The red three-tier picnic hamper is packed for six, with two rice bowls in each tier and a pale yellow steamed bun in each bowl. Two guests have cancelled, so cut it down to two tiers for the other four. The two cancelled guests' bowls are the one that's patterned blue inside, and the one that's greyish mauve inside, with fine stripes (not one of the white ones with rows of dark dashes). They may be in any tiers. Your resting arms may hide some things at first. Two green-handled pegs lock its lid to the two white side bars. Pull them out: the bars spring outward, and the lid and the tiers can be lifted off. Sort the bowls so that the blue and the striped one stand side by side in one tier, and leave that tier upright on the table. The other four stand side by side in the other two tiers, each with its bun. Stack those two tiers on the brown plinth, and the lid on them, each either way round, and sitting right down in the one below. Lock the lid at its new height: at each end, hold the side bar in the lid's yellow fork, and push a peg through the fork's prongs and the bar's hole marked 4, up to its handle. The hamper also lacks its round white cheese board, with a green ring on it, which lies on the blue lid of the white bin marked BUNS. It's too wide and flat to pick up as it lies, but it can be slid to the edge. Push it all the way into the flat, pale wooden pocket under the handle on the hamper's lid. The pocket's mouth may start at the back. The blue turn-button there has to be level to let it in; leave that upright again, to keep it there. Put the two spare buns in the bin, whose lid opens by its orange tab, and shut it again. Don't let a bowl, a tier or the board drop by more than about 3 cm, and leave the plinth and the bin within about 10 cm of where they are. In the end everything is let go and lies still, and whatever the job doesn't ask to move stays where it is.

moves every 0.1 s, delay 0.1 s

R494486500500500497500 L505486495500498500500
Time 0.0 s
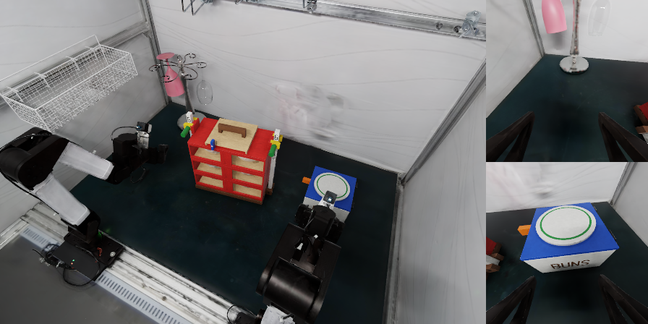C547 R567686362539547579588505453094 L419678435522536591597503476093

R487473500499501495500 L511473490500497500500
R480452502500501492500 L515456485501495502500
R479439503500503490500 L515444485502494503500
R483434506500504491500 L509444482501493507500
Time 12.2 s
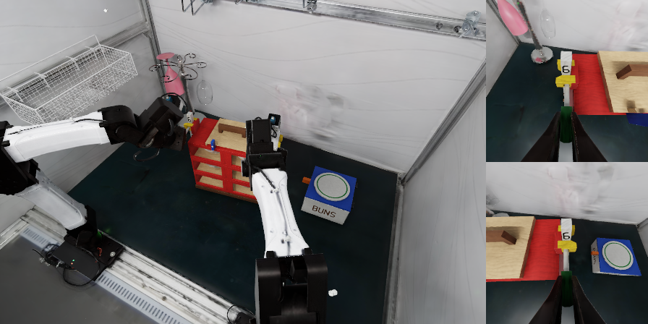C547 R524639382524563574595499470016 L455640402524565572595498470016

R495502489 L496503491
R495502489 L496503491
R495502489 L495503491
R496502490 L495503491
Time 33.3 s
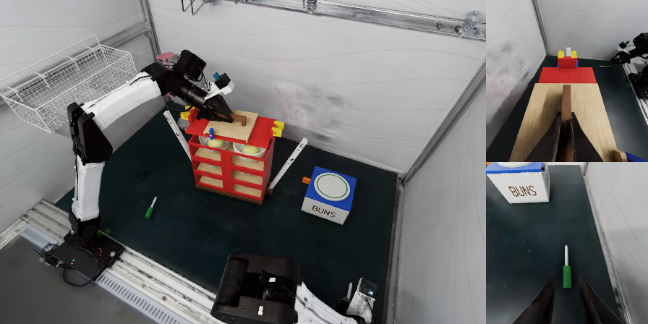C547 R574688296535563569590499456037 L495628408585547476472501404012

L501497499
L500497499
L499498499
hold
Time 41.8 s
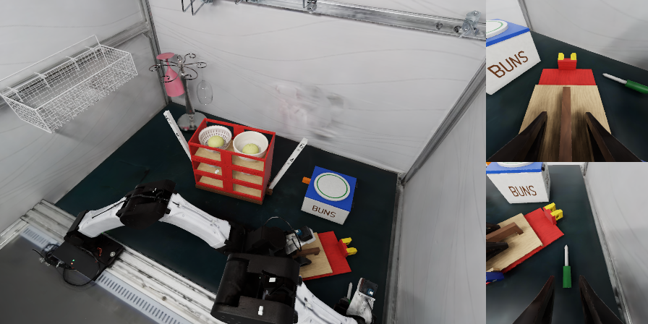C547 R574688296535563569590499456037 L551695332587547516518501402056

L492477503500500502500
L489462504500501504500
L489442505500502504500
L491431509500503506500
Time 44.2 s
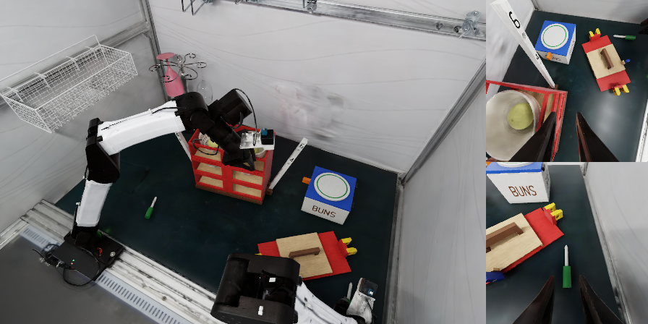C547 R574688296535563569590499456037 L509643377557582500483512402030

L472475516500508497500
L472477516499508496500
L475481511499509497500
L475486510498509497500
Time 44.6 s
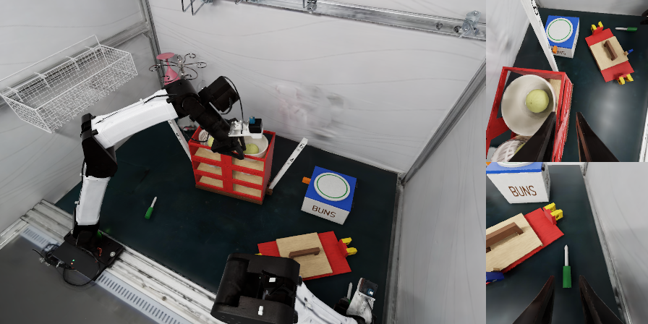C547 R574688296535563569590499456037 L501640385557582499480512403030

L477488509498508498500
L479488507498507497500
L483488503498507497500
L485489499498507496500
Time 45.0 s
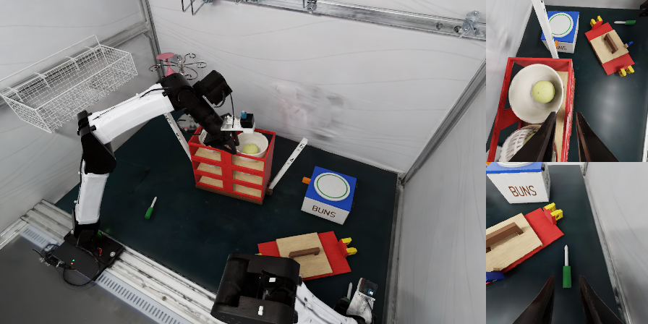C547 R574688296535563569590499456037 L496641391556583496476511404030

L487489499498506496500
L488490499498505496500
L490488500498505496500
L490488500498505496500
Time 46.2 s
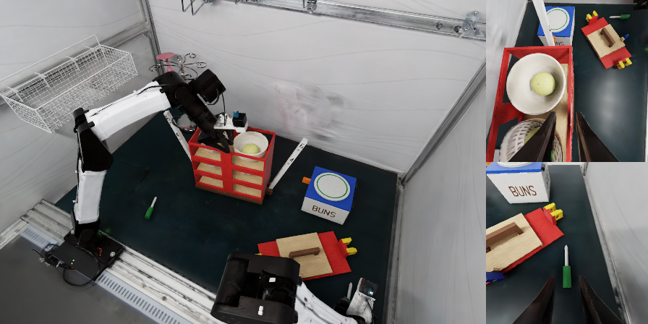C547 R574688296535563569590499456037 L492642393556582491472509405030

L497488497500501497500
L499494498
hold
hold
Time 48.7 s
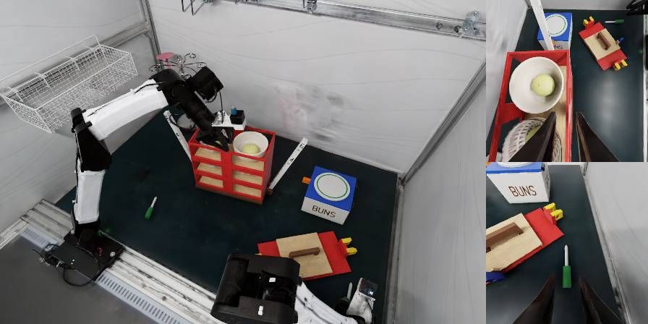C547 R574688296535563569590499456037 L492641392557581489471508405030

L498524500497500507500
L497526500497500507500
L496525500497500507500
L496523500498500507500
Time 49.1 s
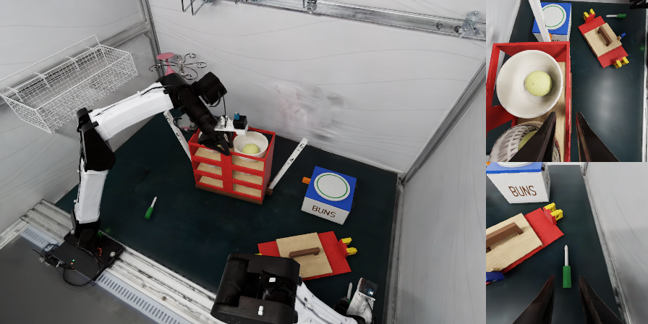C547 R574688296535563569590499456037 L492647393553584487470504405030

L497520500498500506500
L497516499499500505500
L496512498499500504500
L496509498499500503500
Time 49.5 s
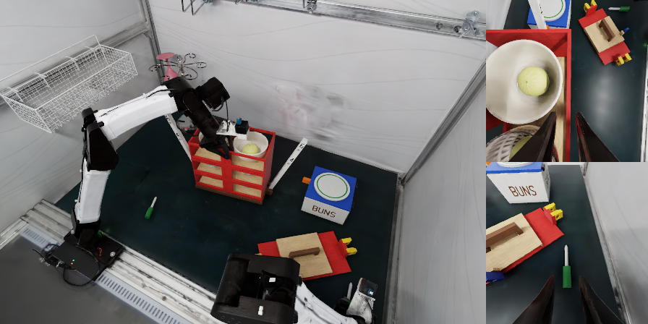C547 R574688296535563569590499456037 L492650393550585486471502404030

L497507499
L497506498499500502471
L497506498499500502471
L498505498499500502489
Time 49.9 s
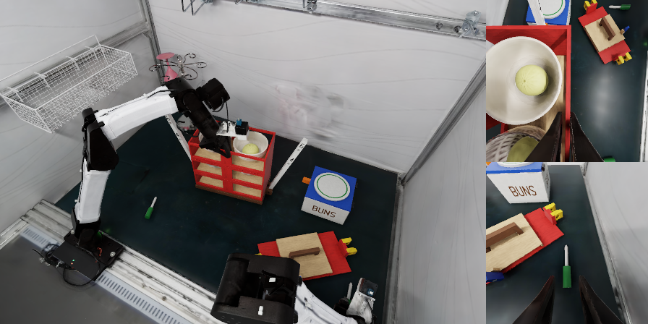C547 R574688296535563569590499456037 L491651393550585485470501405005

L498505500
L498505500
L497505501
L498495500501500500496
L498485500502500497496
L498476500503500495496
L498468500504500493496
L498465500505500492496
L498462500505500492496
L498462500505500492496
L498462500505500492496
L500463501505500491496
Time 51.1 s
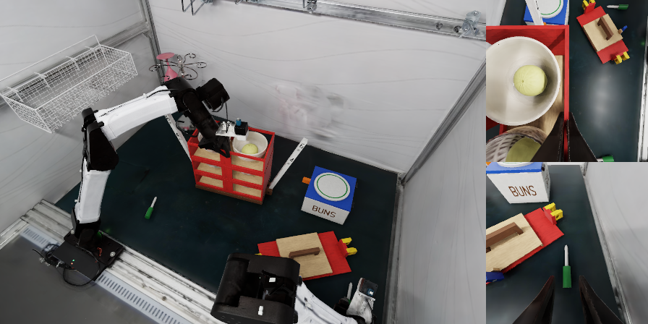C547 R574688296535563569590499456037 L491650392549586485470501405005

L501463501505500491496
L501463501505500491496
L501463501505500491496
L502466502505500490496
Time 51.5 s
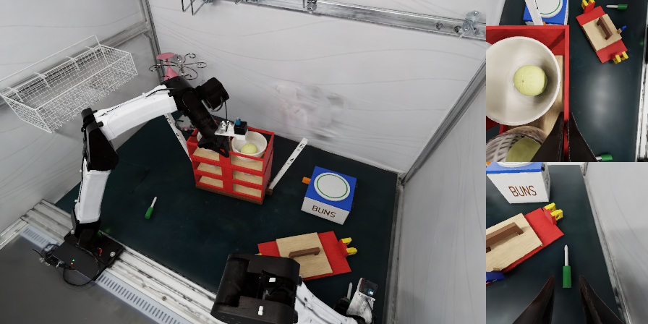C547 R574688296535563569590499456037 L489649392548587485471499404005

L506469503506501489496
L508471505506501488496
L508472505506501489496
L508475504506501490496
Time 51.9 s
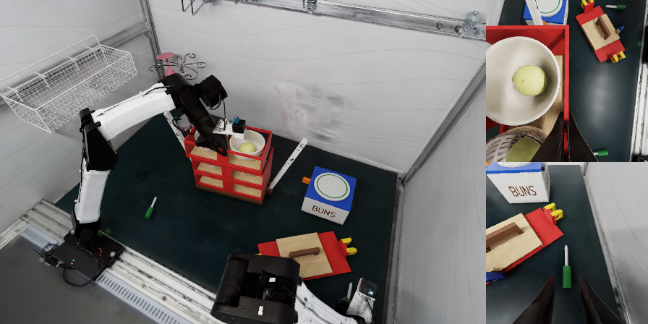C547 R574688296535563569590499456037 L489646392549586486471501404005

L508482503505501492496
L507493502502501495496
L505502501
L504507499
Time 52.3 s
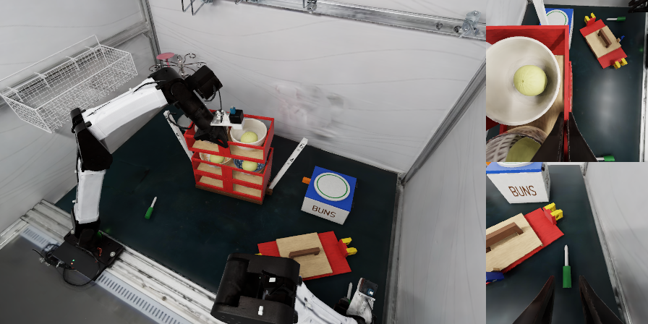C547 R574688296535563569590499456037 L490640393556582491472508404005

L503508499
L502508499
L502508499
L502508500
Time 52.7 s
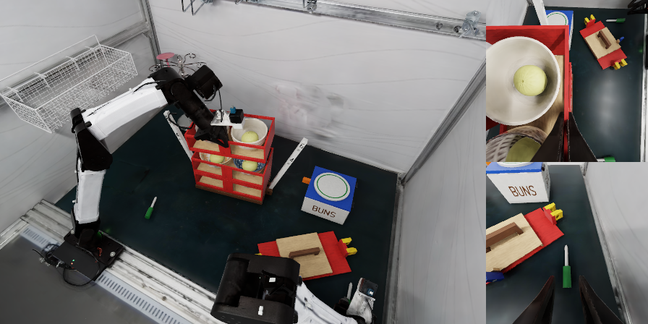C547 R574688296535563569590499456037 L491640393557582490472508404005

L501508500
L501508500
L501508500
L496503487499498502496
L492498473499495502496
L490495476499495502496
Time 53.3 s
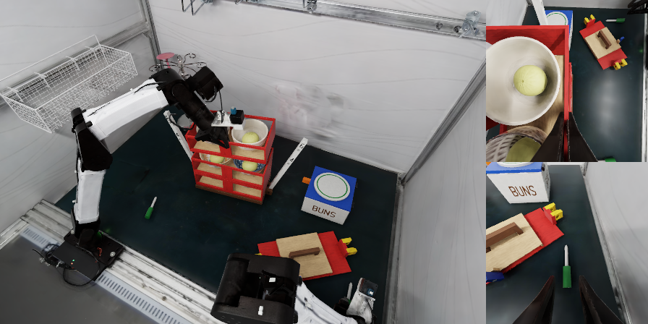C547 R574688296535563569590499456037 L491644392555583489472505404005

L482476470501492500496
L477461471503489496496
L469459471504486496496
L460464476503485498496
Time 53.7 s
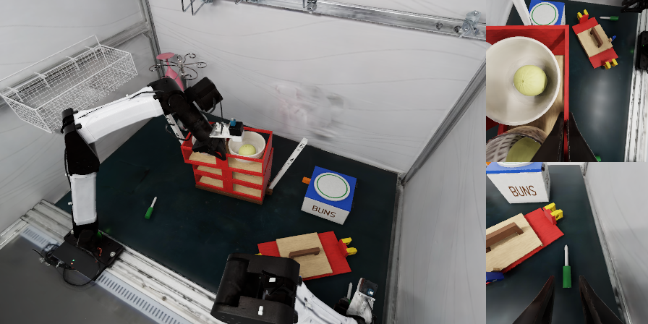C547 R574688296535563569590499456037 L486641380554584489476502403005

L457473483503485499496
L455482490502484501496
L453490495502485502496
L451493497503487503496
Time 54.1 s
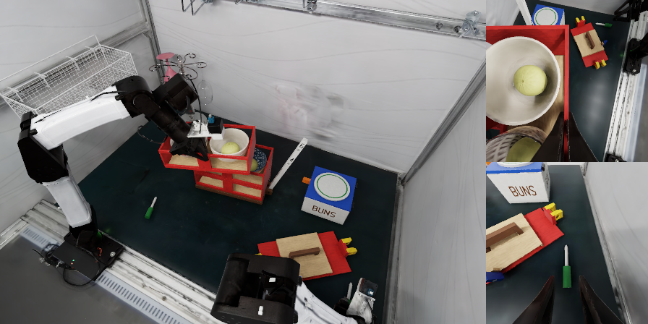C547 R574688296535563569590499456037 L472634372556583494486502401005

L449495498503489503496
L448497498503491503496
L446501500503491503496
L446505500502492504496
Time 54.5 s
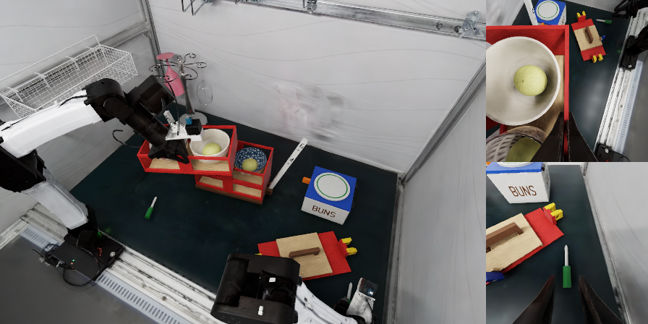C547 R574688296535563569590499456037 L458633370557582498492502400005

L446508499502493504496
L448510498502495504496
L449512496502496504496
L450514496501496504496
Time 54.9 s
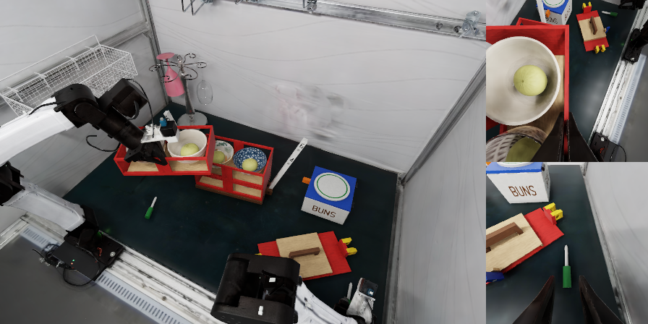C547 R574688296535563569590499456037 L443636370557582502498504400005

L451516497500497504496
L451518497500497504496
L454522500499496505496
L456525500499496505496
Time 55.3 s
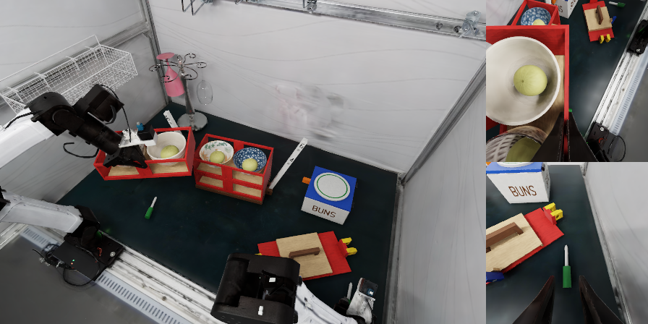C547 R574688296535563569590499456037 L430639371556583507505505400005

L458528501498496504496
L464531505498495504496
L469533508497494503496
L475534510497494502496
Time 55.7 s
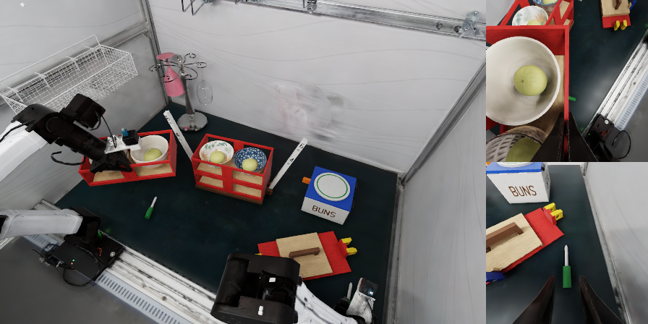C547 R574688296535563569590499456037 L418649374552584513516505401005

L482534515497493501496
L488533520498492500496
L492531524499491499496
L495531528499491498496
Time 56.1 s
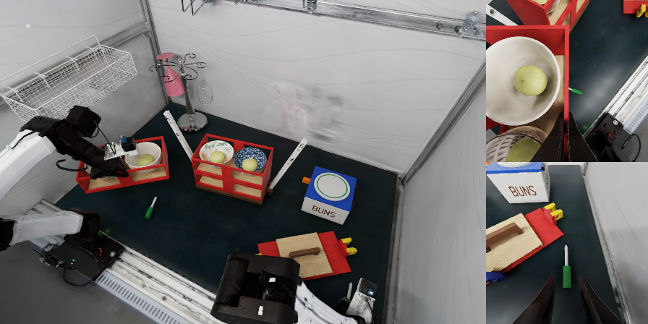C547 R574688296535563569590499456037 L411661381549586517528503404005

L497532531499491499496
L499533532498491499496
L500522522499493499496
L498523522499494499496
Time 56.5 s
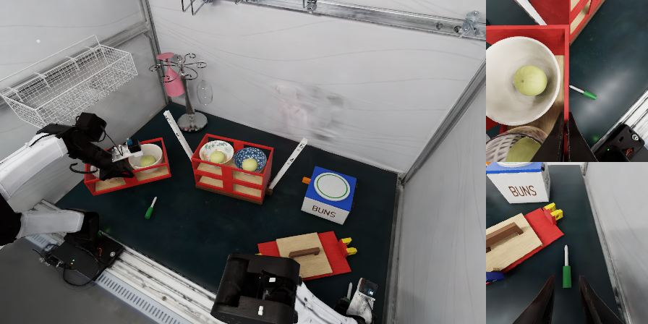C547 R574688296535563569590499456037 L411671389548586520533503406005

L496525523499496499496
L495529523497497500496
L497531515497499500496
L499527507
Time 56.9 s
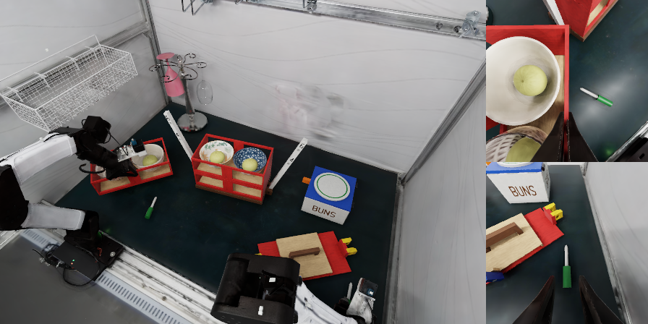C547 R574688296535563569590499456037 L409679396547586521537502407005

L500524503
L500517501
L501514500
L501513498497500499496
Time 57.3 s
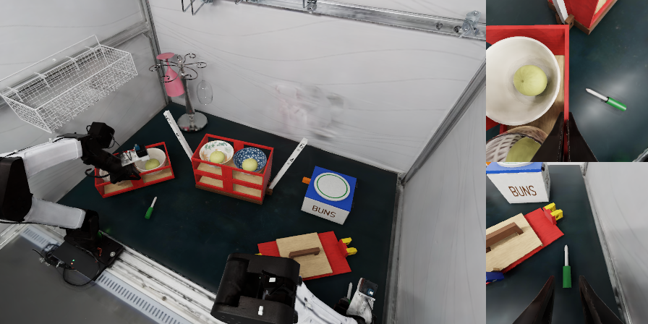C547 R574688296535563569590499456037 L409684397547585522536504407005

L501514497497500499496
L500514495496500499496
L500513494495499499496
L500512494495499499496
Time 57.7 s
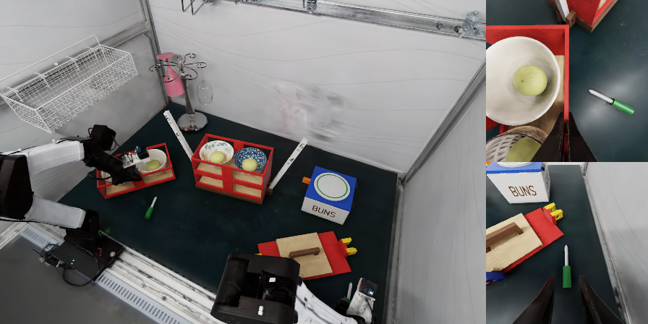C547 R574688296535563569590499456037 L409687398547585523536505407005

L501513495496499499496
L501512494495499499496
L500509494495499499496
L500506494495499499496
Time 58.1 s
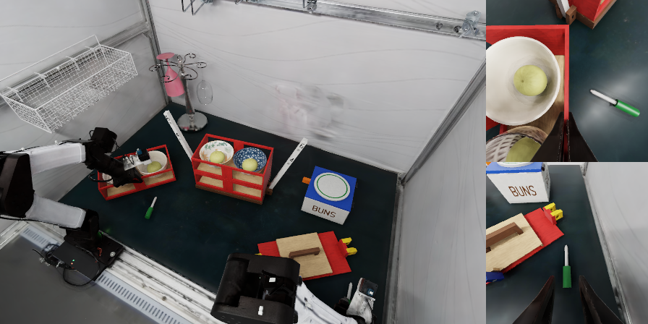C547 R574688296535563569590499456037 L409690398547585523536505407005

L500505494495499499496
L500505493495499499496
L500505492495499499496
L500505492495500499496
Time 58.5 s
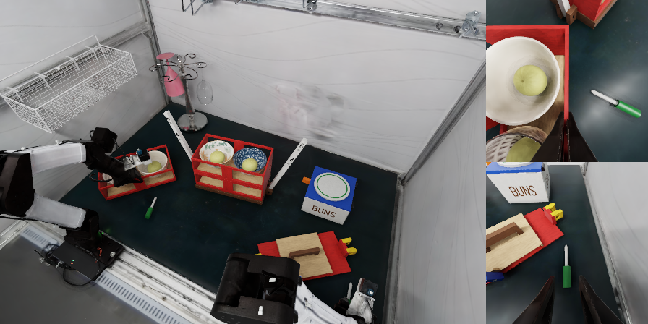C547 R574688296535563569590499456037 L409690398547585524536506407005

L500505493495500499496
L500505493495500499496
L501505493495500499496
L500504493496500500496
L500504493496500500496
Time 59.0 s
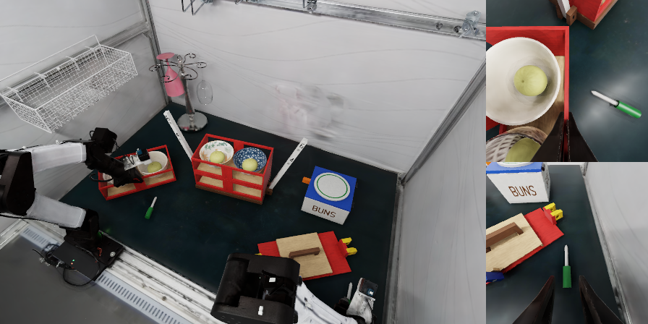C547 R574688296535563569590499456037 L409690398548585523536505407005

L500503493496500500496
L500503493496500500496
L500503493496500500496
L500503493496500500496
L500503493496500500496
L500503493496499500496
L500503493497499500496
L500503494497500500496
L500503495
L500502495
L500502495
L499502496
L499502496
L500502496498500501522
L500502496498500501522
L499502498499499501517
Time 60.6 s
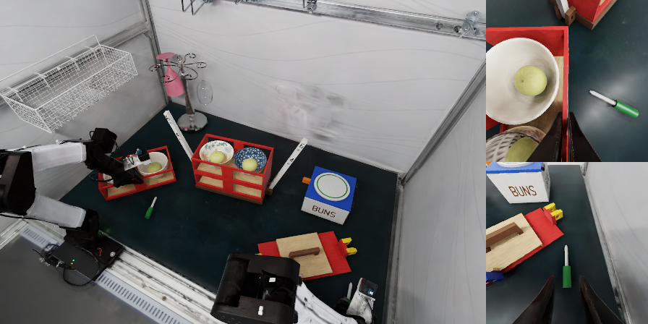C547 R574688296535563569590499456037 L410690396550585518536499407025

L497501506503499502500
L497501506503499502500
L497501506503499502500
L498487505503499502500
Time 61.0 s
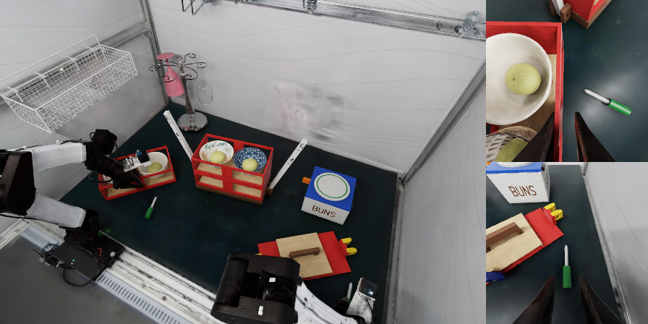C547 R574688296535563569590499456037 L410691395550585518536499407026

L499474504502500502500
L499460504502500502500
L500450504503501502500
L508449502500504505500
